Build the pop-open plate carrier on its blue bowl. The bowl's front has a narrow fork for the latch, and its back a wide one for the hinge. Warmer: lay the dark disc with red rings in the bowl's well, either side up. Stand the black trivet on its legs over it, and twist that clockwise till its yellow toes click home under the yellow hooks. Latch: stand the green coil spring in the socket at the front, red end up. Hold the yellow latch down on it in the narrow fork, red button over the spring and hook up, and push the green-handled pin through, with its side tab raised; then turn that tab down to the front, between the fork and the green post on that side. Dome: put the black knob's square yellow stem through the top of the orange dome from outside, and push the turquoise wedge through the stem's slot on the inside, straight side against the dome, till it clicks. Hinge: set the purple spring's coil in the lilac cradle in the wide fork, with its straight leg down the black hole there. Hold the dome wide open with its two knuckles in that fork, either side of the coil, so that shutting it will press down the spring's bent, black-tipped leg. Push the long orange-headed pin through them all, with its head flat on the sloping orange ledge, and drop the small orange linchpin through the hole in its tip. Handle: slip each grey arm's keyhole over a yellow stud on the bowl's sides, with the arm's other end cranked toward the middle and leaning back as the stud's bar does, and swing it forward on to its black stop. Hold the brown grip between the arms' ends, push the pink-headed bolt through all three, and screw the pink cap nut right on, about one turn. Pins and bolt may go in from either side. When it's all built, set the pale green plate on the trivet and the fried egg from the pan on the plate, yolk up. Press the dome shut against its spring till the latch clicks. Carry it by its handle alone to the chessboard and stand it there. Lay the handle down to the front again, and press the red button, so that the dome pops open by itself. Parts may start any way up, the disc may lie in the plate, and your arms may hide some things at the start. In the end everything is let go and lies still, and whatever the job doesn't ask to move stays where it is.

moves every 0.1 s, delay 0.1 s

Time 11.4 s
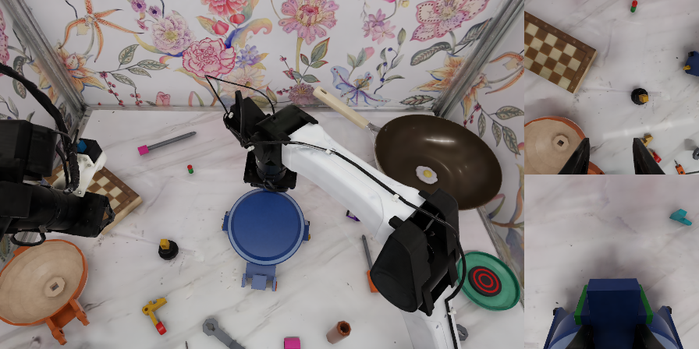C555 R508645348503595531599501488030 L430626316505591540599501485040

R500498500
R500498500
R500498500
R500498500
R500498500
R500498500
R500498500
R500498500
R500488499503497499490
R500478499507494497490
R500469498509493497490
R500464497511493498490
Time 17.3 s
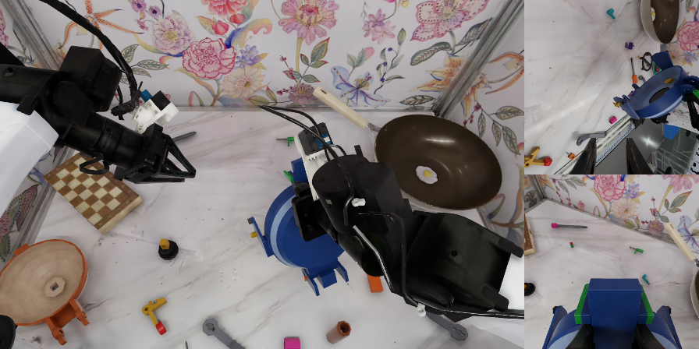C555 R518602320469552580590490542030 L472608326569572506572432484028

R487474492524493502490 L543488493479503483500
R485472490526492502490 L544488492477504482500
R487476494522495502490 L533490492481503485500
R486474493523494503490 L533492490480504485500
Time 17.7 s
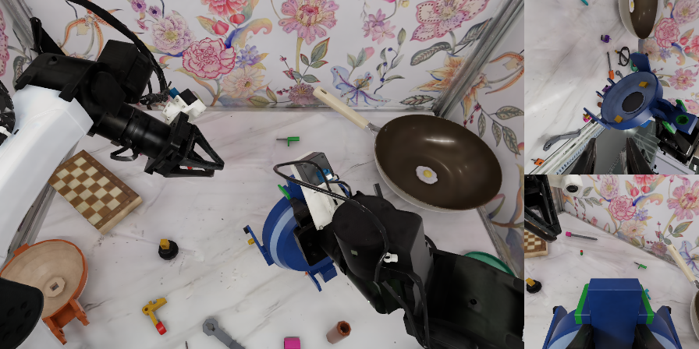C555 R515600311458538582583480552030 L486605327580560492560420494028

R484474492526493504490 L532493489478504484500
R481478488528490504490 L534497489480504485500
R478478486530489505490 L535503489483504487500
R476478489531489506490 L525502490488503490500
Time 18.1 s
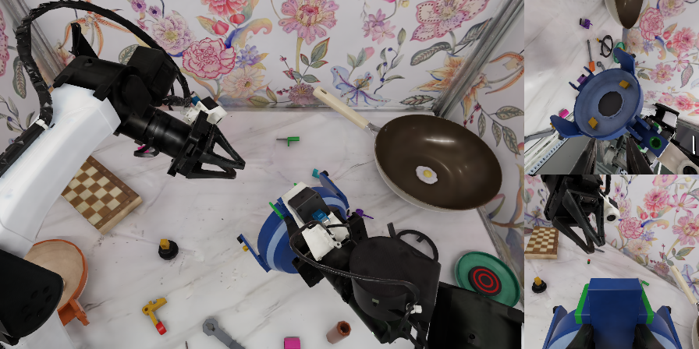C555 R512600306449526582577470557030 L494604326585550483551414504028

R474478490531488508490 L514501493491502493500
R473482493531487509490 L507498495494501495500
R472483495531487510490 L504499496494501496500
R477479498526490510490 L503500495494501497500
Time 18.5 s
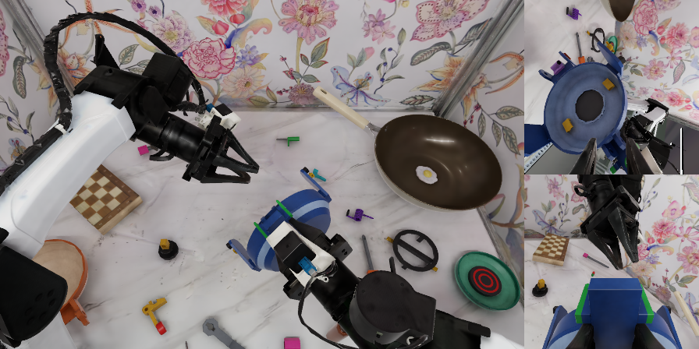C555 R505606302437508578568456559030 L498605325587545480547412507028

R479478499523491510490 L503501495494501497500
R485474501520494511490 L502502495495501498500
R487476502519495511490 L501502496496501499500
R488482501516495509490 L501501498
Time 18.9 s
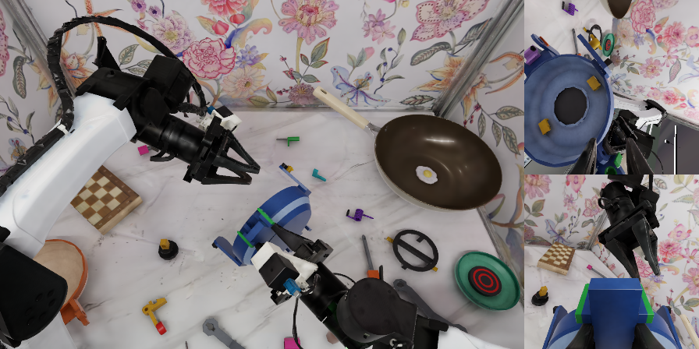C555 R500608302431498573563450559030 L499605324588542478545411510028

R490484501514496509490
R492483500514497509490
R493482500513497509490
R494483500513497508490
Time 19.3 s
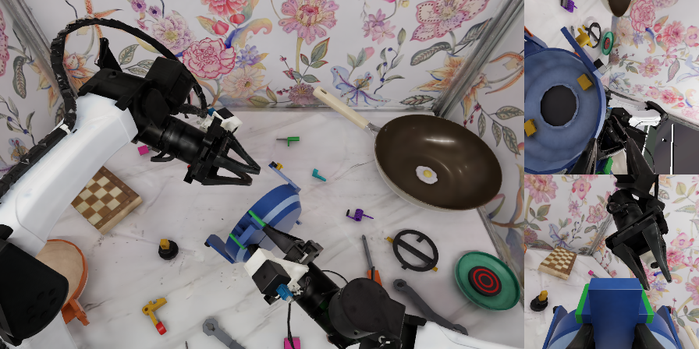C555 R497610302429494570562447559030 L499605324588541477545411512028

R494484501513497508490
R496483500512498508490
R497482499511499507490
R500480499510499507490
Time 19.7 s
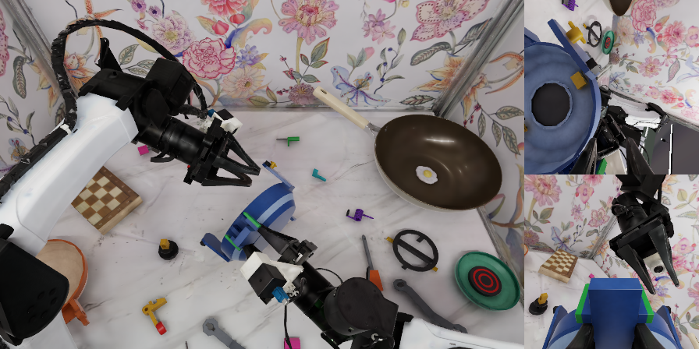C555 R496612303427491568561446558030 L499605323588541476545412512028

R500479499509499507490
R500481499509499507490
R500482499508500507490
R501482500508500507490
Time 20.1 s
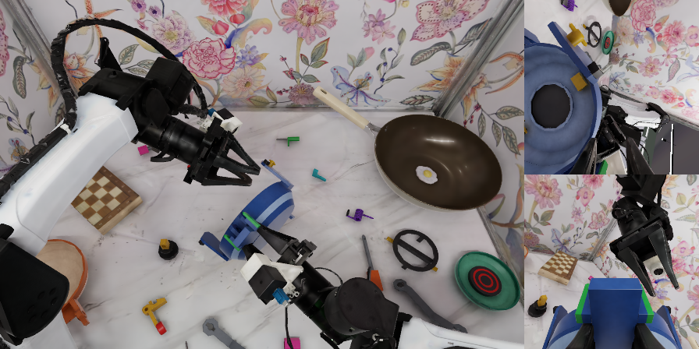C555 R495611302427489567561445558030 L499605324588541476545411511028

R502483499506500507490
R503482499505500507490
R502483498504500506490
R502487499503500505490
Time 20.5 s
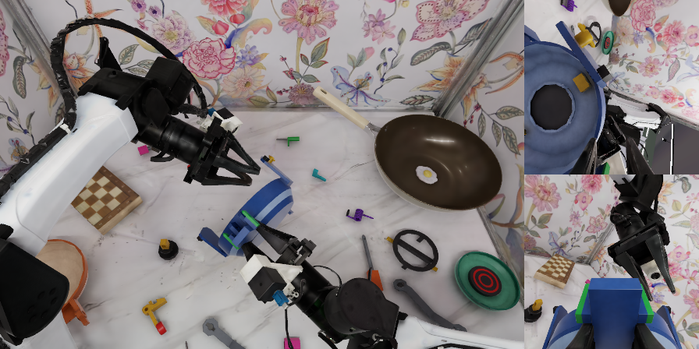C555 R495609303427485567562444555030 L499605324588541476545411511028

R501491499502500504490
R500495499
hold
hold
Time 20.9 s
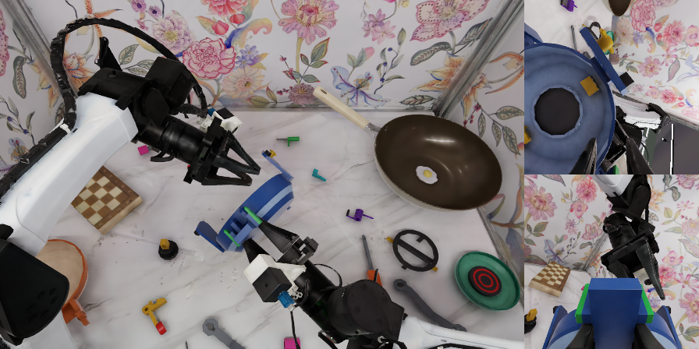C555 R496606302428480566564446554030 L499605324588541477545411511028

R499503500
R499502500
R499502500
R500502500
R500502501
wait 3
L507502504502498501500
L514503509503496501500
L518504507504496501500
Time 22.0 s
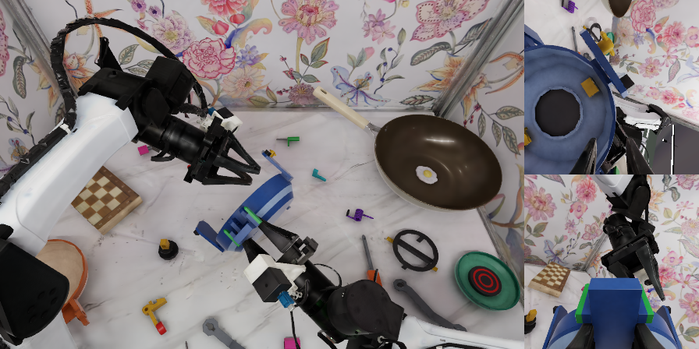C555 R496606302428480566564445554030 L499605324588542478545411511028

L519504502504497500500
L512500500503498500500
L509496497503498499500
L507493495503499498500
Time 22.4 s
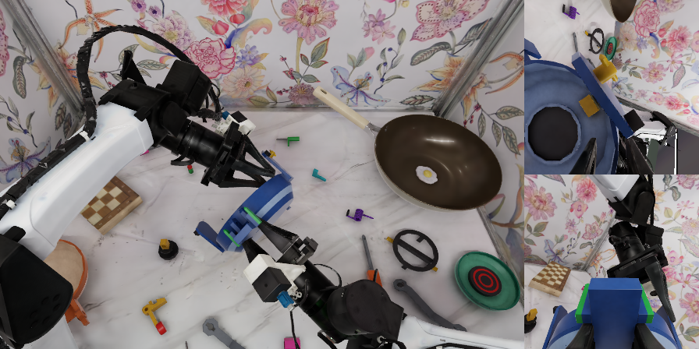C555 R496606302428481566564445554030 L506609325587544479547412510028

L506494494503499498500
L505495492502500498500
L504496491
L503497490501501499500
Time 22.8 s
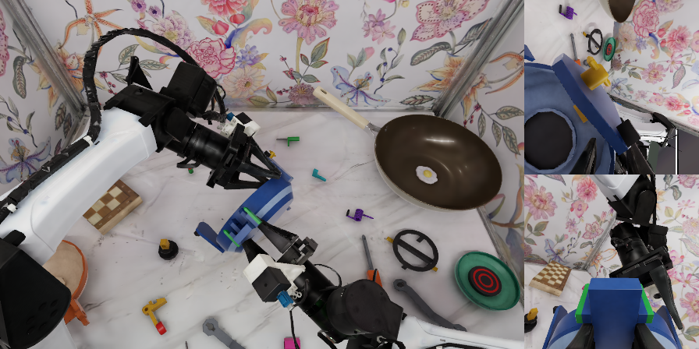C555 R496607302428481566564445554030 L507610325588543479546412510028

L503497489
L502496490501501499500
L501495492
L499493495
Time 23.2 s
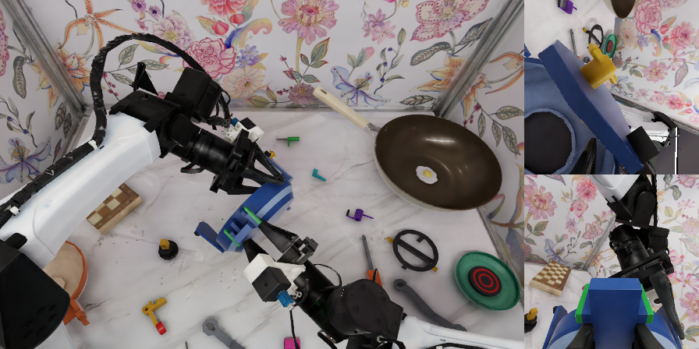C555 R496607302428481566564445554030 L509611323587543477546412510028

L498493495
L498493495
L498493495
L499494496
L500496498
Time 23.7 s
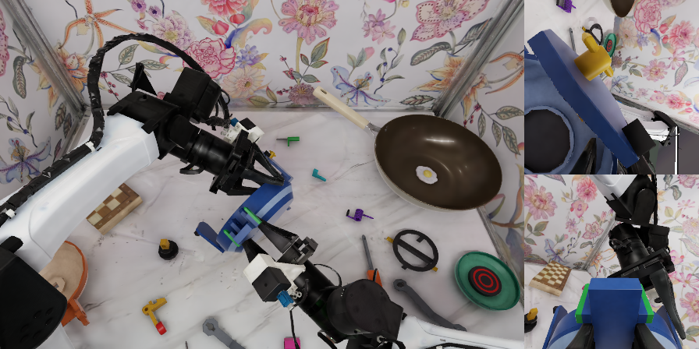C555 R496607302428481566564445554030 L509610322587543478546412509028

hold
hold
hold
hold
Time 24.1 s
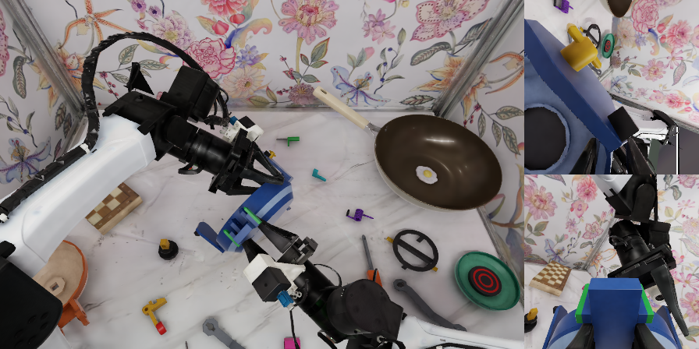C555 R496607302428481566564445554030 L509609322588543478545411509028

hold
hold
L500501500500500501472
L500501500500500501472
L500500500500500500489
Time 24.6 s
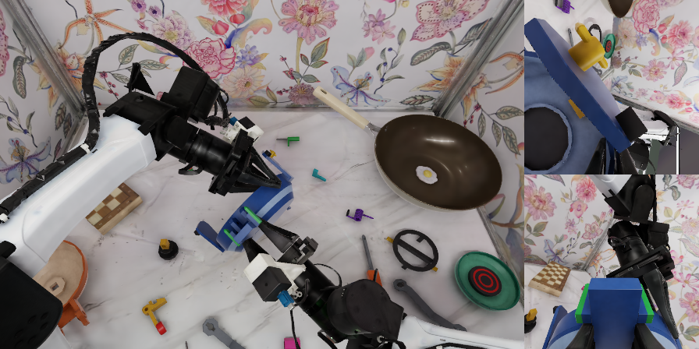C555 R496605303428479567566448554030 L509608322588542478544411507008

R497508499501500494490 L498503499497499503495
R497508499501500493490 L497505499497499504495
R497508499501500494490 L497504499497499504495
R497508499501500494490 L498504500498499503495
R497508499501500494490 L498504499497499503495
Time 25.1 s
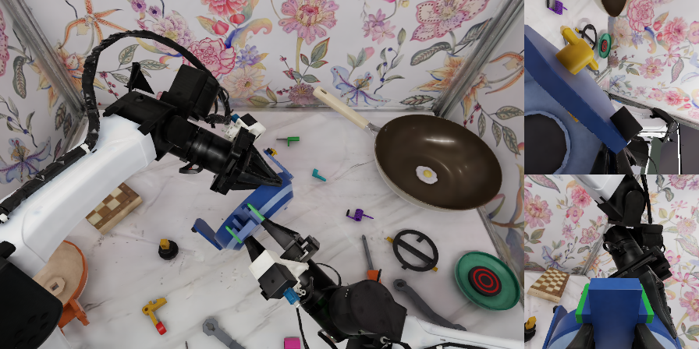C555 R496604303429477567567450554030 L509607322588541478543410505005

R498509500500500494490 L498505499497499502495
R498509500500500494490 L498505500497499502495
R498509500500500494490 L498505499497499502495
R498509500500500494490 L498505499497499503495
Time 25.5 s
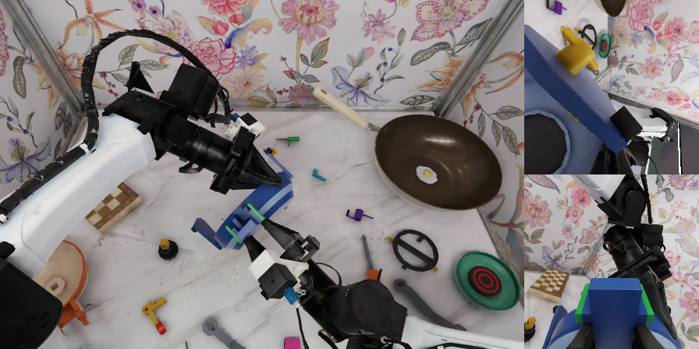C555 R496604303429477567567450554030 L509607322589541478543410505005

R498509500500500494490 L499505499498499503495
R498509500500500495490 L498505499498499503495
R498510500500500495490 L498506500497499503495
R498510500500500495490 L498506500497499503495
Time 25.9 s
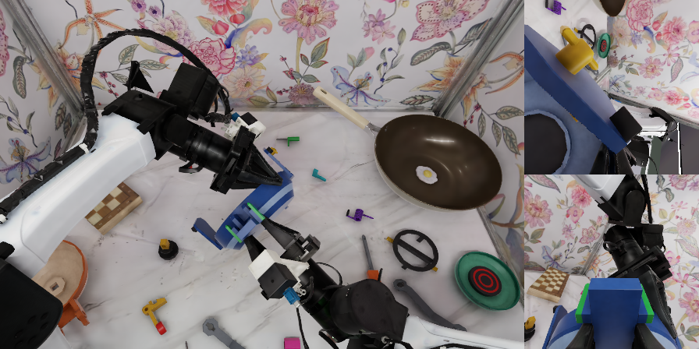C555 R497604303429478567567449554030 L509607322589541478543410505006

R498510500500500495490 L499506499498499503495
R498509500500500495490 L499506499498499502495
R498508500501500496490 L498506499498499502495
R498507500501500496490 L498506500497499502495
R498507500500500496490 L498506499497499502495
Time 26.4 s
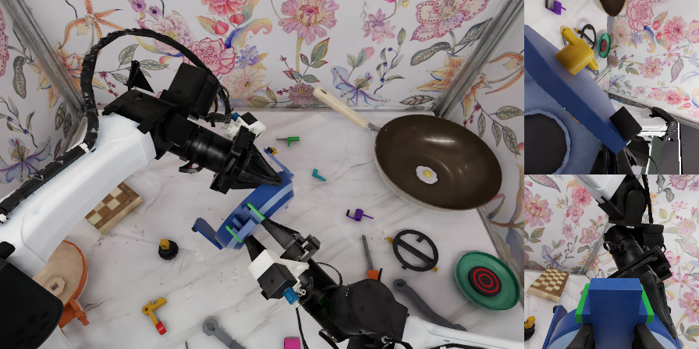C555 R497604303429478567567449554030 L509607322589541478543410505006

R498507500500500497490 L499505499497499502495
R498507500 L499505499497499502495
R499506500 L499505499497499502495
R499506500 L499505499497499502495
R499505501 L499504499497499502495
R499504500 L499503500498499502494
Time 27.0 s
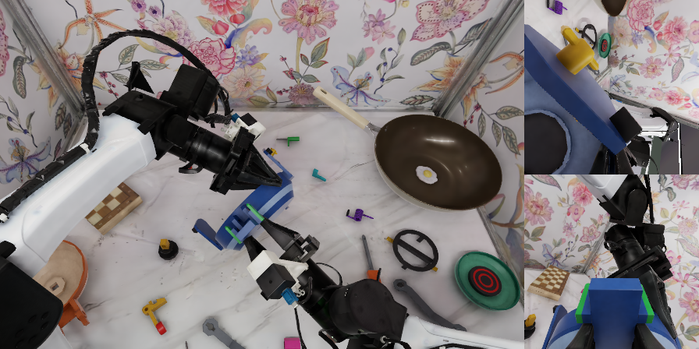C555 R496604303429479567566448554030 L509608322588541478543410505006

R499503500 L499502500
R500503500
R500502501
hold
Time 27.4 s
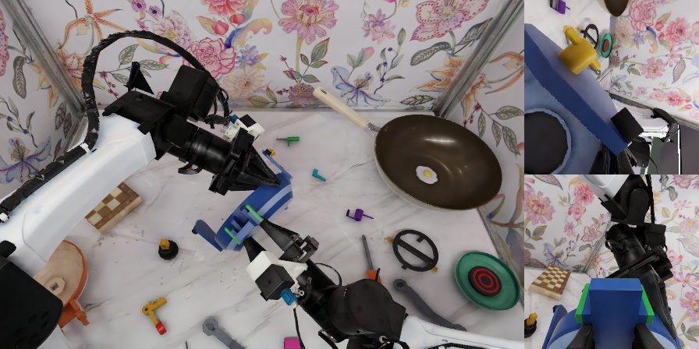C555 R496605302428479566566448555030 L509608322588542478544411506007

hold
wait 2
R501500501501501499514
R501500500501501499510
R501499500501501500508 L501498500
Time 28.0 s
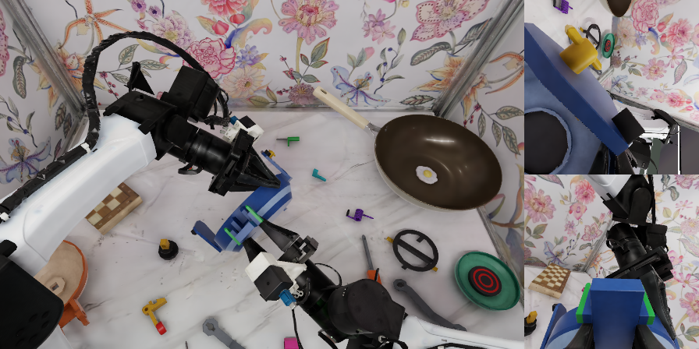C555 R495610302426486566558437552041 L506615321583551478555418517005

R504483501497500512500 L510478503509505487495
R506474503496501517500 L514467502512507482495
R506474503496501517500 L514468502512507482495
R505475502496501517500 L514468502512507482495
R504475501496500516500 L514468502512506483495
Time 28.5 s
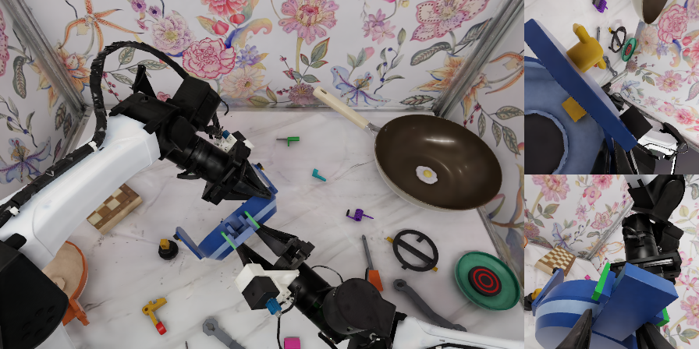C555 R494613302425489566555435552040 L505617321581554478558421520005

R504475501497500516500 L513469501511506483495
R503476500497499516500 L512471501510506484495
R502480499497498514500 L509476500508505486495
R502487499496499510500 L506484501506504490495
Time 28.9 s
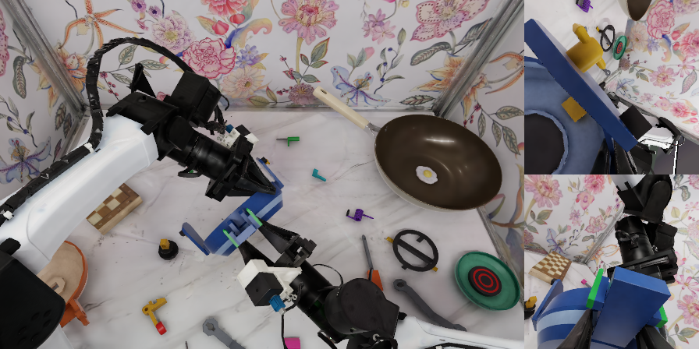C555 R495609302427484566560439552039 L507612321585548478552416515005

R501495499496499506500 L503491503505502494495
R501501499497499502500 L501497505504501497495
R501504500 L499500505503500499495
R501505500 L499501505
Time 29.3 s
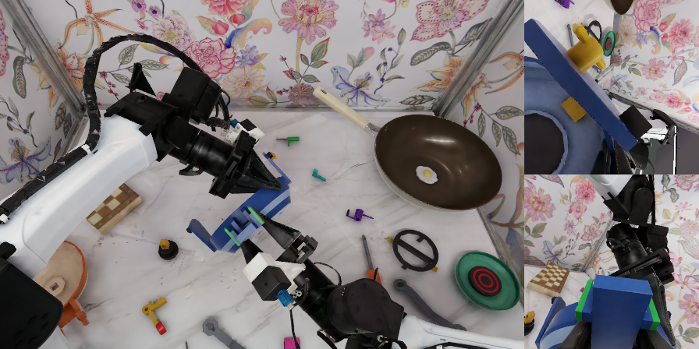C555 R496605303428479566565446553039 L509609321587543477546412510005

R500505499 L499502504
R500505499 L499502503
R500505499 L499503503
R500505500 L499503503
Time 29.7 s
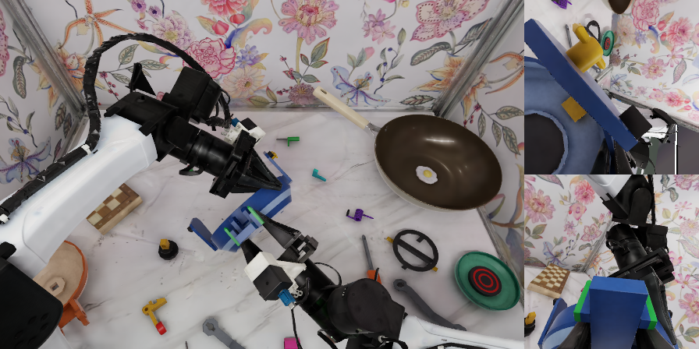C555 R496605303428480566565446554039 L509609321588542477545411509005

R500505500 L499502503
R500505500 L499502503
R499505499 L499502503
R499505499 L499502503
R500504500 L499502502
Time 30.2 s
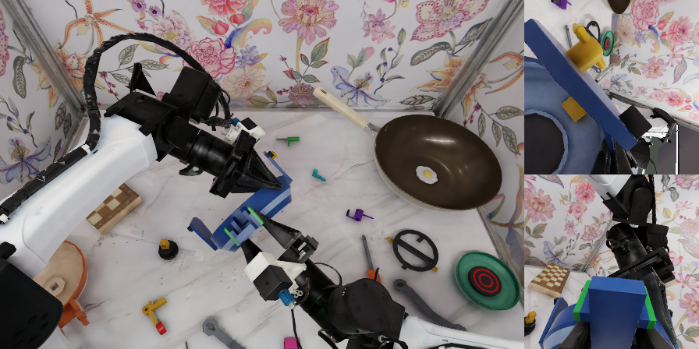C555 R496605302428480566565446554039 L509609321587543477545411508005

R500504501 L500502502
R500503500 L500501502
R499502499
R499502500
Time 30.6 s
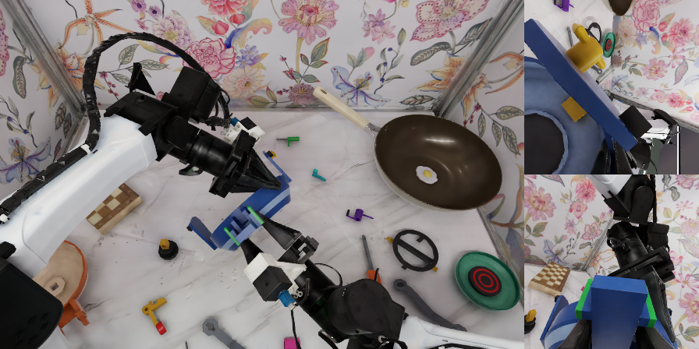C555 R496606302428480567564445554039 L509609321587544478546412508005

R499502500
R500502500
R499502500
hold
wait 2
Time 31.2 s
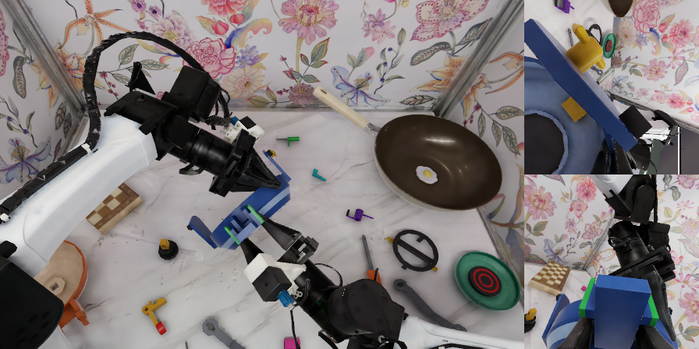C555 R496606302428481567564445554039 L509609322587544478546412508005

hold
R500501498
R501501495
R503502495
R505501494
R506500494500500501540 L500498498
R507500493500500501540 L500498498
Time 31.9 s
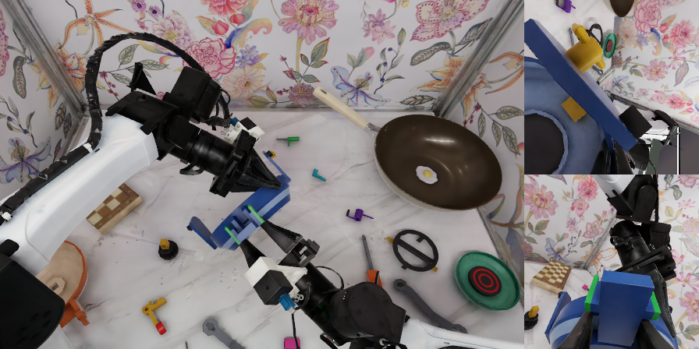C555 R496607301428481566564445554049 L509610322587544478547412509005

R507500494500500501525 L500498498
R507499494 L500498499
R507499494 L500498498
R507500493 L500498499
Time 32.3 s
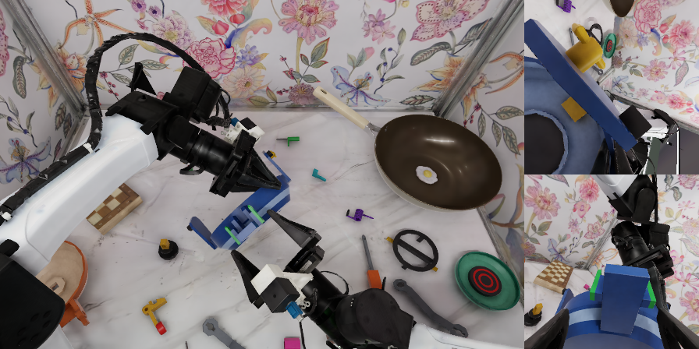C555 R498607299427481565563445555082 L509610322587544478547412509005

R508501493
R509502494 L500498499
R510502494 L501501499507502504495
R510503495 L501503499513503509495
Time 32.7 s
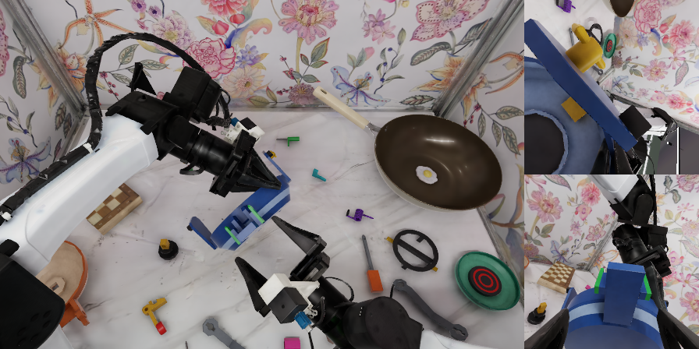C555 R500607297426480564563445555082 L509610322587544478547412509005

R514503498497503498500 L503508499519504513495
R517504502495503496500 L504516500522505517495
R522505504493504495500 L505528501523505519495
R524511505491503493500 L504534504523504521495
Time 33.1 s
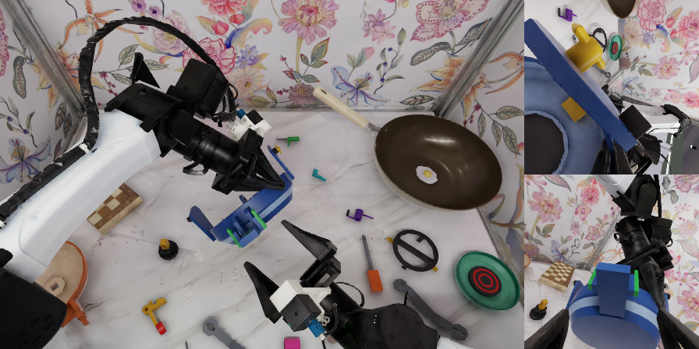C555 R504606295427480565563446555082 L511608320583553481553415493005

R529521506487503489500 L504539507525503521495
R533527506483503486500 L504542509526503521495
R537532504481502484500 L504544511526503520495
R538535504478501482500 L503543513526502519495
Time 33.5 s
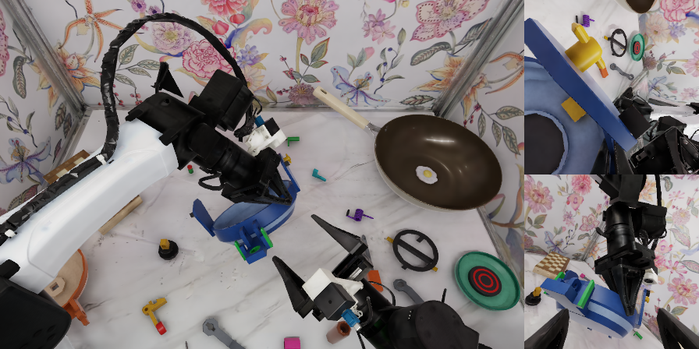C555 R517606297430491571564447556082 L514618317570570488566430473005

R532532503479500483500 L501535515524501516495
R532529500479499484500 L502532517525501514495
R532532497478498484500 L502531518526502514495
R532529495480498486500 L502529518526502513495
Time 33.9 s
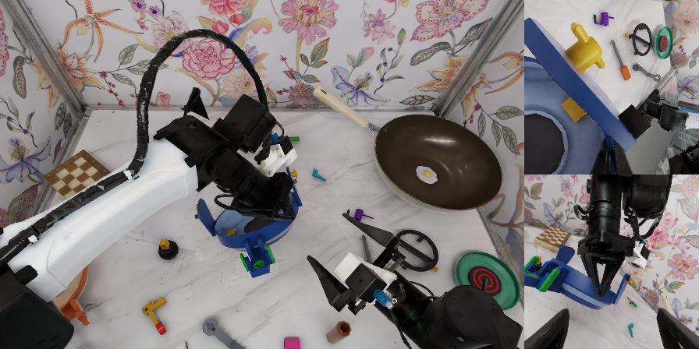C555 R530612300434511574559447561082 L516629317560580495573443462005

R533526493480498487500 L502530517526502513495
R533524491480496487500 L502531518527502513495
R531521491482496488500 L501529520527501513495
R530520488482494489500 L500529521528501513495
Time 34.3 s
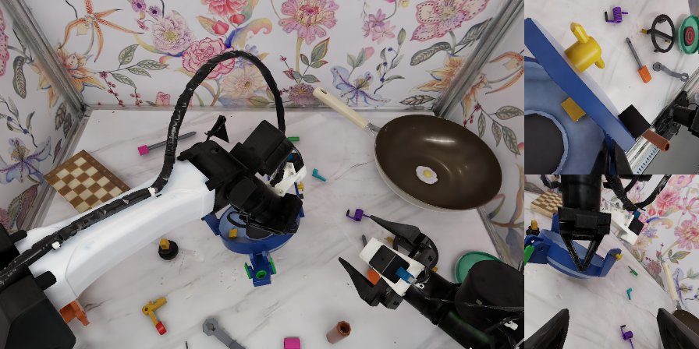C555 R545617303442532575558451565082 L518639315551586503575456451005

R528522487481492489500 L500529523529501513495
R526522488482492490500 L500529523528501513495
R525520487483492491500 L498531524529501514495
R525519486483491491500 L498533526529501514495
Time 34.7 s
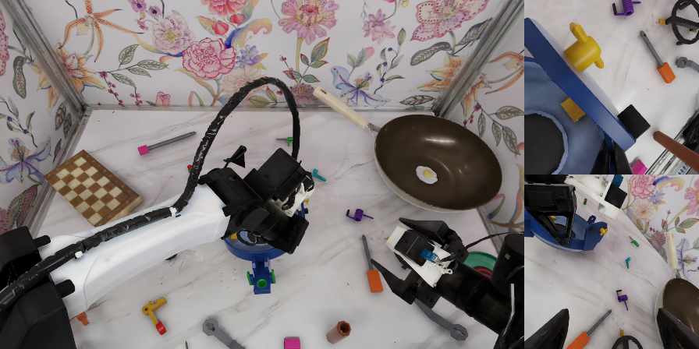C555 R557624303449551570555457572082 L520647314545589513576470442005

R524516487485492492500 L497534527529500514495
R527516489485493491500 L496534526525499513495
R527517488485493491500 L495531527523498511495
R528514490486494492500 L494526527521498509495
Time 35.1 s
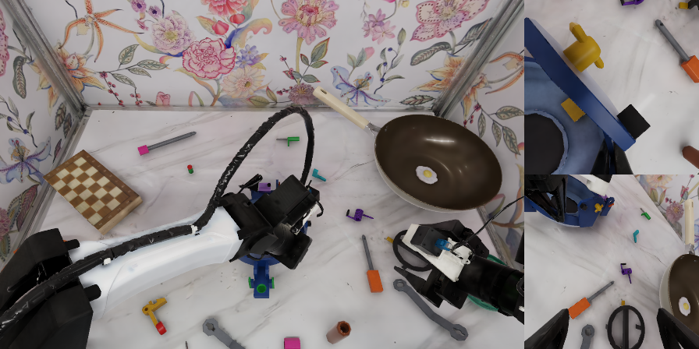C555 R567629303455565561552463577082 L521657314539590521575483436005

R530515491486495492500 L494517526519498507495
R532516491485496491500 L493511522516497507495
R532515491485497490500 L493508520514497507495
R534516492485498489500 L492507519513497507495
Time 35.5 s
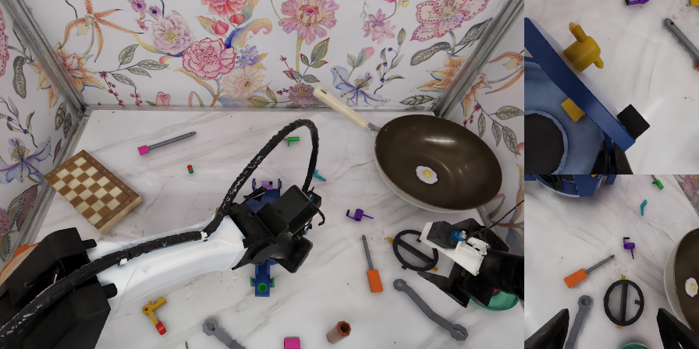C555 R579634304461577551549470582082 L522660316538588527575487435005

R537517492484499489500 L490507519513497507495
R537516492484500489500 L490507518512497507495
R538517493483500489500 L490506517511497507495
R539517492483500489500 L491502516510496506495
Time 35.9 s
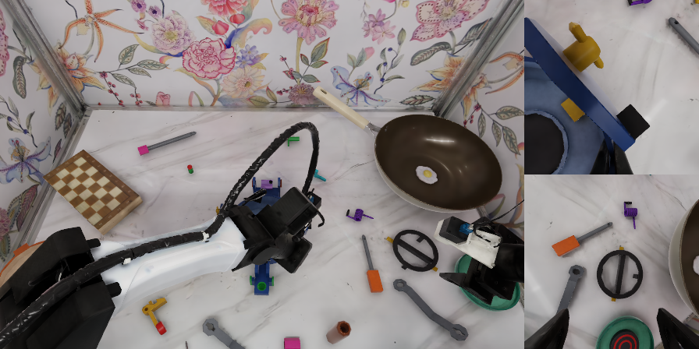C555 R591640305470587540546476585082 L521662317537588529575490434005

R538517492483501490500 L492500514509496505495
R540517492483502490500 L493497511507496504495
R541518493483502489500 L495497508505497503495
R542517494484502489500 L496498505503498502495
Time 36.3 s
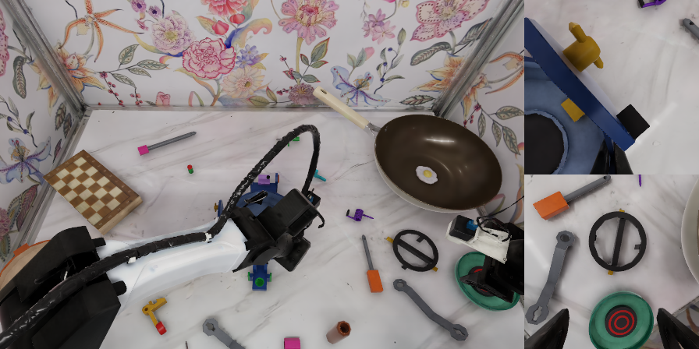C555 R603646305480594527546485587082 L520662319534588535576497435005

R541517495484501489500 L498498503
R538516494485501490500 L499498501
R534514494486501491500
R529512493488501492500
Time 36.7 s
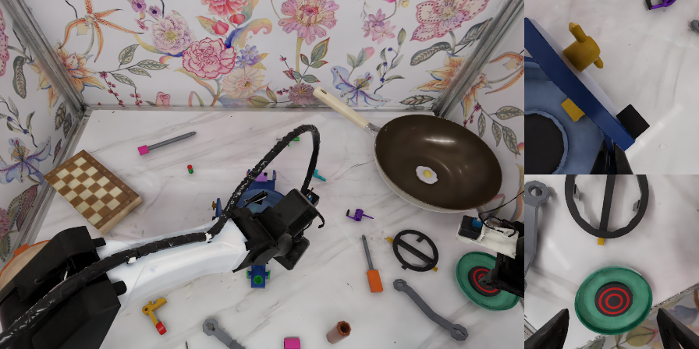C555 R615652305491599514547492588082 L519662320532587537577500436005

R521507494490501494500
R515508494492501496500
R511508494493501498500
R509509494494501499500
